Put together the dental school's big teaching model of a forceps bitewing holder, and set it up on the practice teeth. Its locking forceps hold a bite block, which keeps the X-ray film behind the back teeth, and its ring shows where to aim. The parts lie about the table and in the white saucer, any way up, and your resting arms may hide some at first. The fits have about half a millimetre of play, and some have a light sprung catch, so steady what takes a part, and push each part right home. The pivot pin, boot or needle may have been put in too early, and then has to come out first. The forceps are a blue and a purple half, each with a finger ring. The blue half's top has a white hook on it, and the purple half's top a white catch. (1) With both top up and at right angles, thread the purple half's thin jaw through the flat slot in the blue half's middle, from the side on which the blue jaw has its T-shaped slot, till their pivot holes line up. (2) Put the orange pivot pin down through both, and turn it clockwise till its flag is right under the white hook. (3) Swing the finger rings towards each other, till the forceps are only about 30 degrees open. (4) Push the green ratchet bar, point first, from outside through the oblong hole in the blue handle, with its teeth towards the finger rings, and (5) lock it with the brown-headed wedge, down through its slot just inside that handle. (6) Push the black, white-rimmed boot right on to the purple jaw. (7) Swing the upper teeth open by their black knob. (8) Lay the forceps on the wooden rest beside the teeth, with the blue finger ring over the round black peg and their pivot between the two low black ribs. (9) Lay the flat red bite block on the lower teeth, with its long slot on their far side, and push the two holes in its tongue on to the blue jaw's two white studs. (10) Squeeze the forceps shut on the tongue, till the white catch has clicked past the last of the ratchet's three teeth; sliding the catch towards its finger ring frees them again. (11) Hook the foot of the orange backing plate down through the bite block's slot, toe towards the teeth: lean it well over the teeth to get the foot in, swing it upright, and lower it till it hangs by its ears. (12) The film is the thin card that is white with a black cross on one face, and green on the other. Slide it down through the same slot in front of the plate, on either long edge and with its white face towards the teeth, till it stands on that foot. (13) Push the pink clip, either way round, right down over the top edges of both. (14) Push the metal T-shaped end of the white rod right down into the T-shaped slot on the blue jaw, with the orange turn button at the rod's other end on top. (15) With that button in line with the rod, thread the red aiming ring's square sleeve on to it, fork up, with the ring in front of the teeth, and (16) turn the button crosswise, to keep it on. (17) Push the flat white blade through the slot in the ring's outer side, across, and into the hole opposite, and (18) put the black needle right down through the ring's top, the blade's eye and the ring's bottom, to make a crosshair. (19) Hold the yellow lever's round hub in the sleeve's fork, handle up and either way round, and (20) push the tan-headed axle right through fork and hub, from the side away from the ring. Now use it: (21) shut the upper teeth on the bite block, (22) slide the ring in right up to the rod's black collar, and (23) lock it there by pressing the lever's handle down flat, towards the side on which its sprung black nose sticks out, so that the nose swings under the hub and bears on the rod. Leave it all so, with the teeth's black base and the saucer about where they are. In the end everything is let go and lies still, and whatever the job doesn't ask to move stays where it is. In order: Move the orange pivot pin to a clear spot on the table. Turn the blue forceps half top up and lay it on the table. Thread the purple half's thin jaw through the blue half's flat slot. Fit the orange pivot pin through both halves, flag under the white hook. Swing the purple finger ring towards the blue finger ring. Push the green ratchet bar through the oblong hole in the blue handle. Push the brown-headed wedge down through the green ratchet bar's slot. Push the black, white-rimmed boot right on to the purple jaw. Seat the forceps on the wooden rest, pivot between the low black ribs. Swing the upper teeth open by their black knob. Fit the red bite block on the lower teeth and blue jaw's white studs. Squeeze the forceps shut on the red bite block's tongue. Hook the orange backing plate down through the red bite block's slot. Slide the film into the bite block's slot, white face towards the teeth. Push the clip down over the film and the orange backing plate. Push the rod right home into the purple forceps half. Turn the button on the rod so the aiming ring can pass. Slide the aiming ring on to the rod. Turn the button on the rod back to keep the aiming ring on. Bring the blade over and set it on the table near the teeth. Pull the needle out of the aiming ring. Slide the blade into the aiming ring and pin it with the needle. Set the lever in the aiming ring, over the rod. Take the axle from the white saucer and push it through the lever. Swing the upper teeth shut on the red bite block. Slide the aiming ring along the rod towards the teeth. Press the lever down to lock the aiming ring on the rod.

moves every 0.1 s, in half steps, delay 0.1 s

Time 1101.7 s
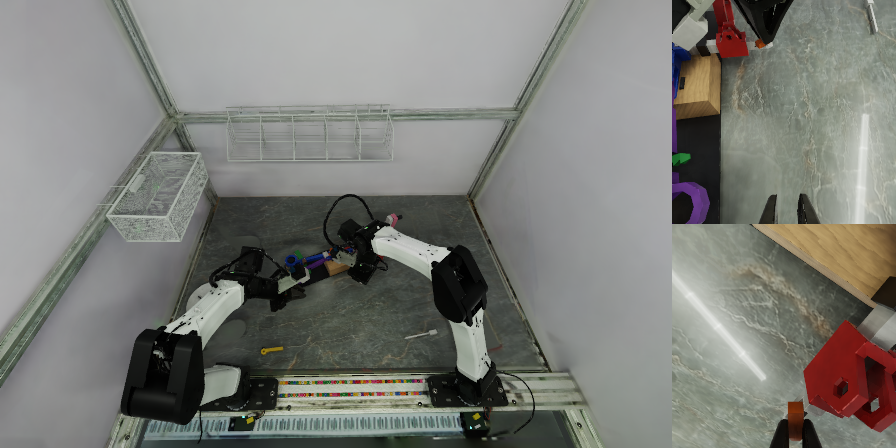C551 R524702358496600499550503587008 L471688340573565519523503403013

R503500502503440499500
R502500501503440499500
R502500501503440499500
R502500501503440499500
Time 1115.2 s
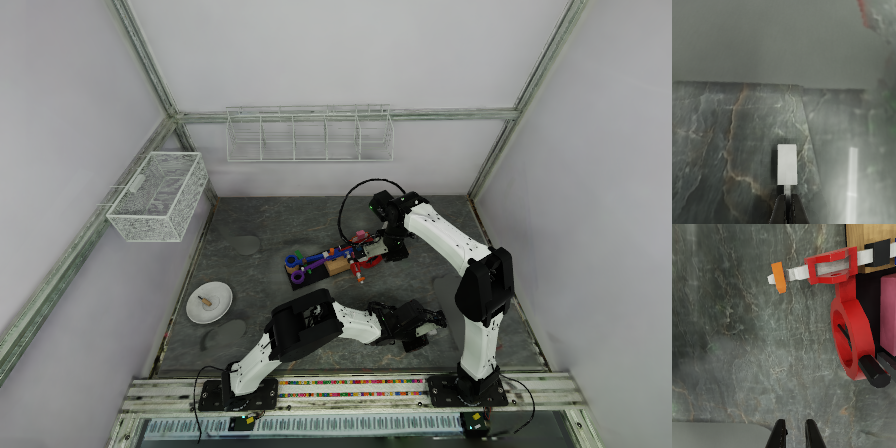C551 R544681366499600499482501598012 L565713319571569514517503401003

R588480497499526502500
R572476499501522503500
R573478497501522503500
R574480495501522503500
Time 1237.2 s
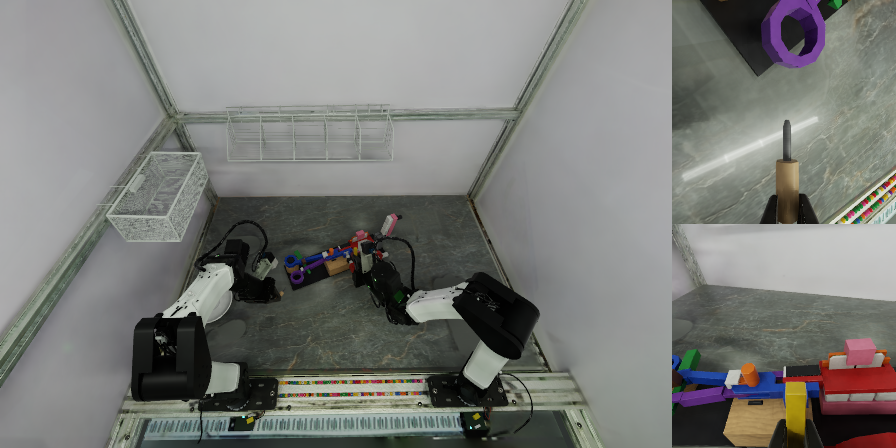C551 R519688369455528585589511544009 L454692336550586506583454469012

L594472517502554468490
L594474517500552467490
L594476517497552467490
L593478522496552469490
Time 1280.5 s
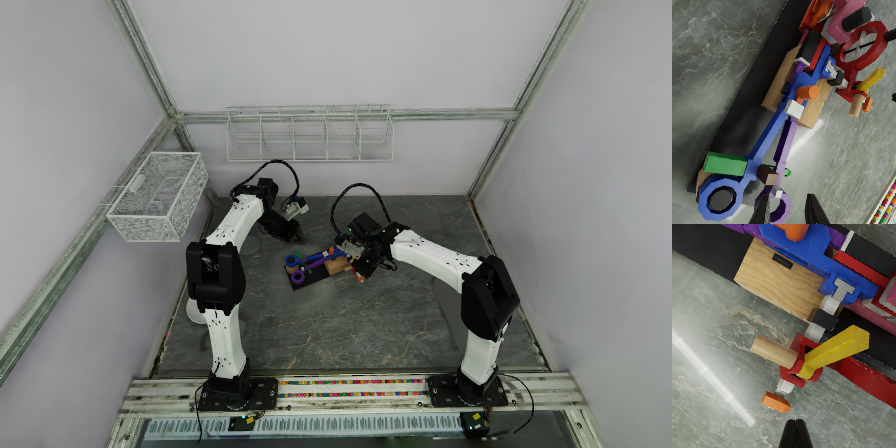C551 R524692362481596520559495580000 L467677378555583503569457442021

hold
R499494502
R501494503
R501494503
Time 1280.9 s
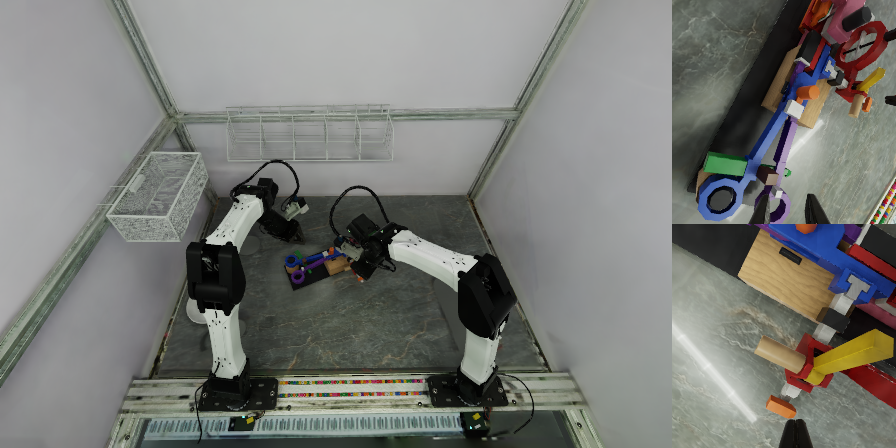C551 R523693362481596519559496581000 L467677378555583503569457442021

R501494503
R501496503
hold
hold
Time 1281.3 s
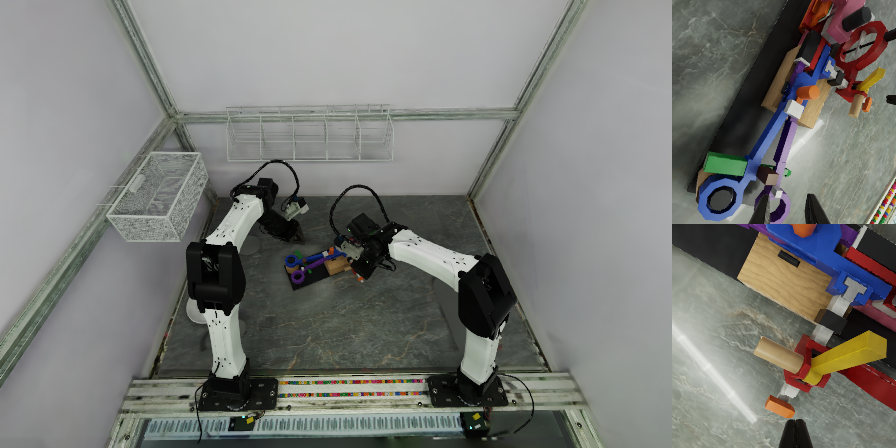C551 R523692362481596519559496581000 L467677378555583503569457442021

hold
R498508506
R496514509502500501500
R494520513
R492518512
R494522510
R495524508
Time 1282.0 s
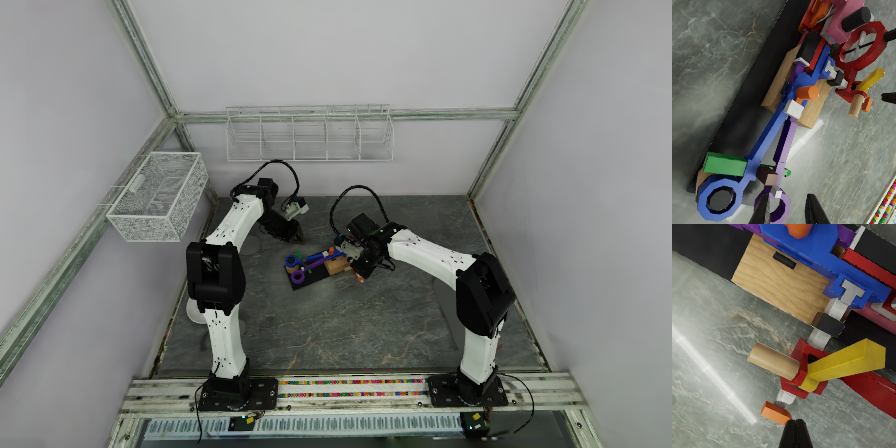C551 R523694364481596519559496580000 L467677378556583503569456442021

R496526507
R498528503
R500530500
R501528498
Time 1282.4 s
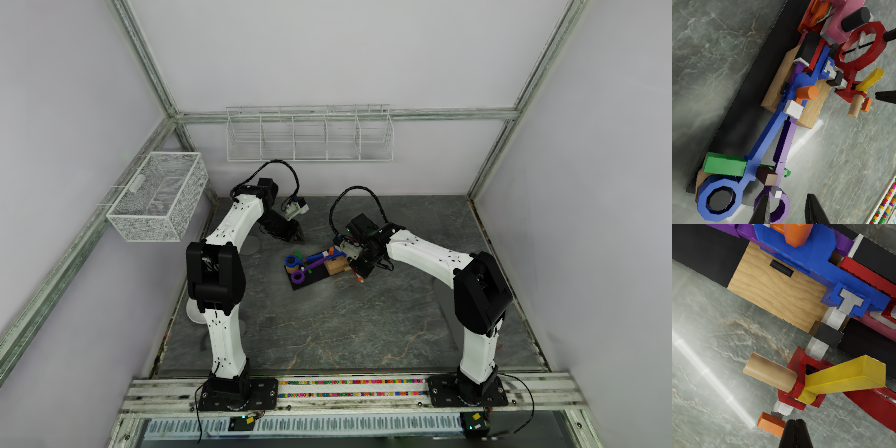C551 R522695365480596521559495580000 L467677378556583503569456442021

R503524499
R503520499
R502520497
R502520497
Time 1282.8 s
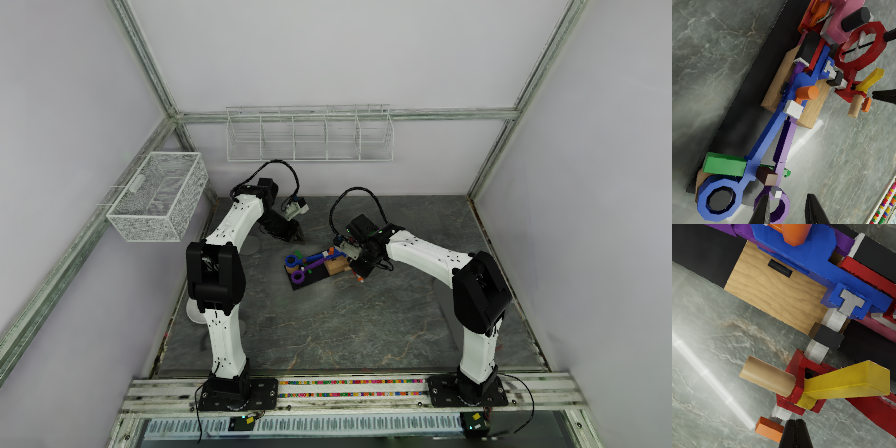C551 R522695365480596521559495580000 L467677378556583503569456442021

R502520497
R502516497
R501510498
hold
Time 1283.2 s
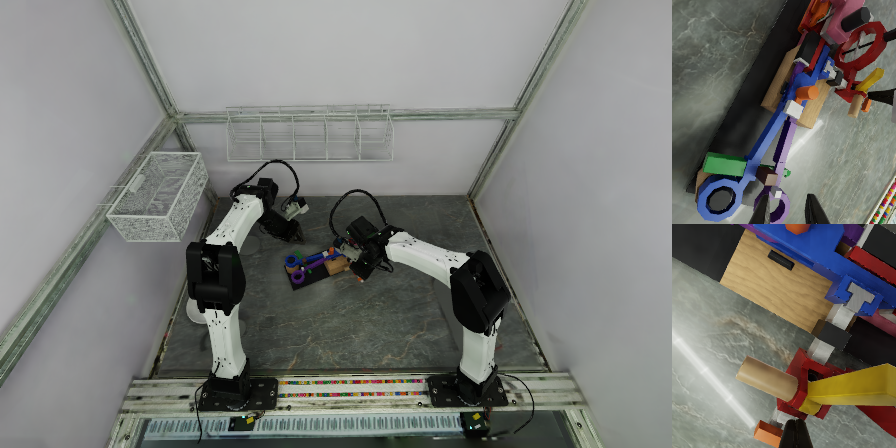C551 R523698365481596520559495581000 L467677378556583503569456442021

hold
R498500503
R495500508498500499500
R494500513
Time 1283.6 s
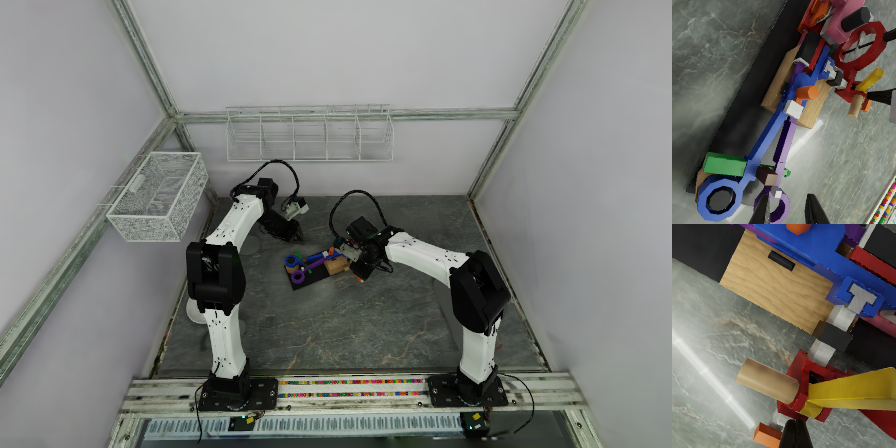C551 R523698365481596520559495581000 L468677378556583503569456442021

R491494518
R492488516
R490486520
R488486526
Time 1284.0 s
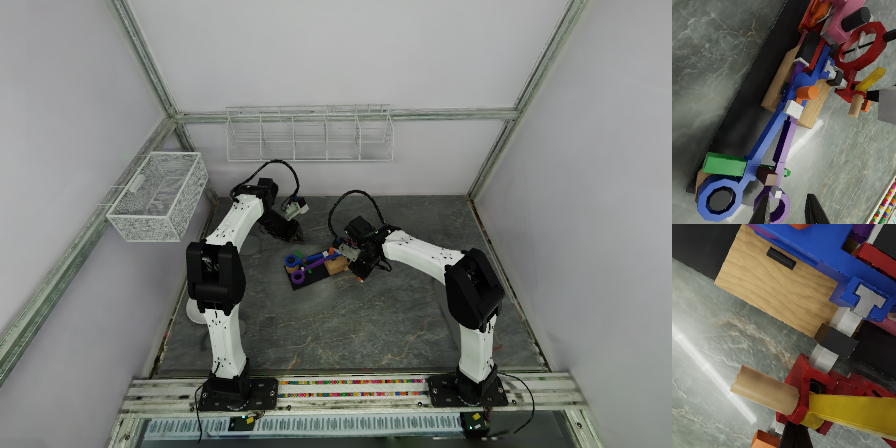C551 R522699365482597517559497581000 L467677378556583503569456442021

R486486529505502503500
R486486529507502504500
R486486529508502505500
R486486529510502506500
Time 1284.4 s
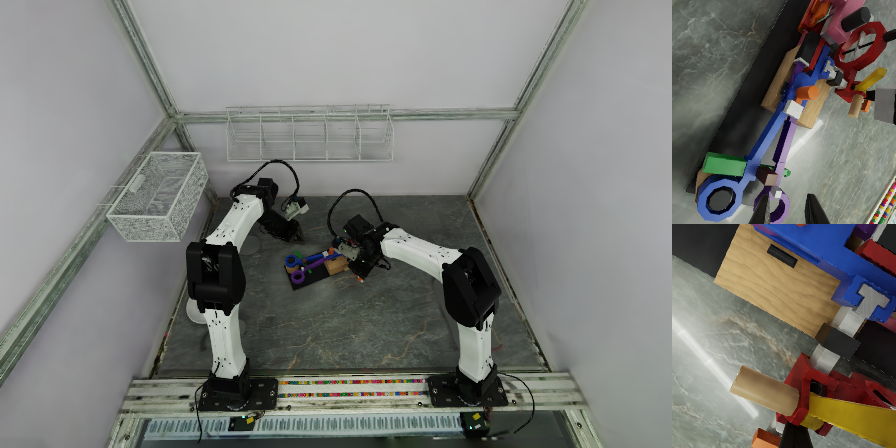C551 R522699365483598514559498581000 L467677378556583503569456442021

R486486529511502505500
R486486529511502505500
R486486529511502505500
R487486527510502506500
R488488523510502506500
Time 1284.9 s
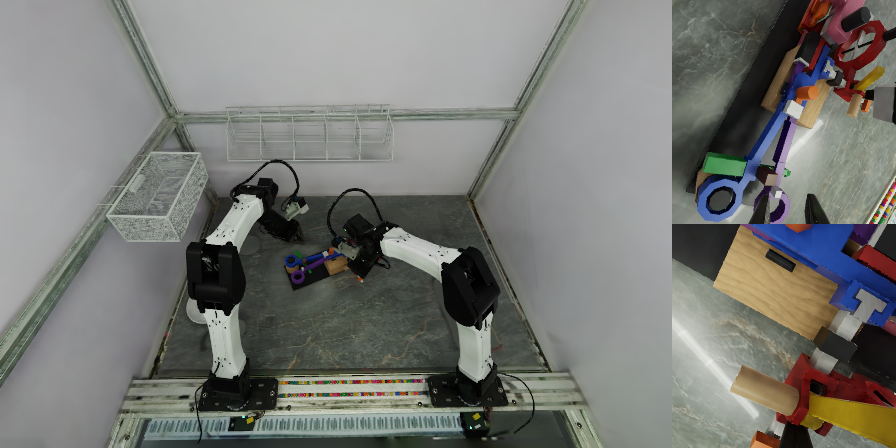C551 R522699366483597515559498581000 L468677378556583503569456442021

R488488519508500505500
R489488517508500505500
R491488513507500504500
R496492507
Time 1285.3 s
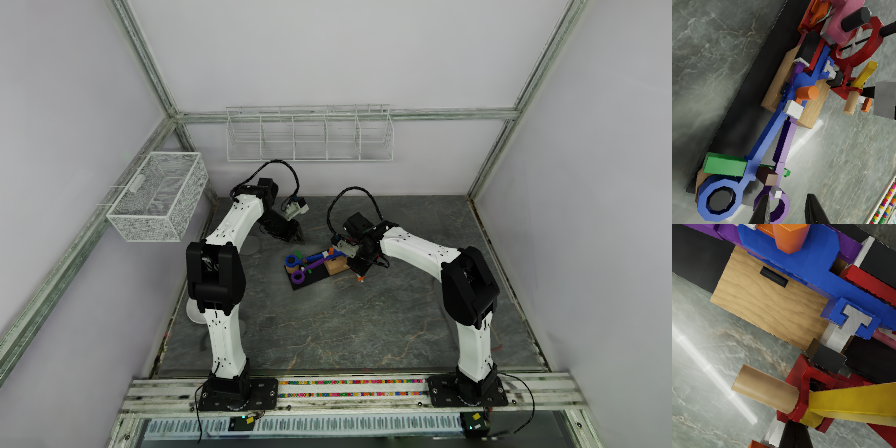C551 R521699368481597518559497581000 L468677378556583503569456442021

R498494503
R498494503
R498494503
R498494503
R498494503
R498494503
R499494502
R499496502
R499496502
R499496502
R504490491499500497500
R509484479494500494500
R506470487496500495500
R505458496496500495500
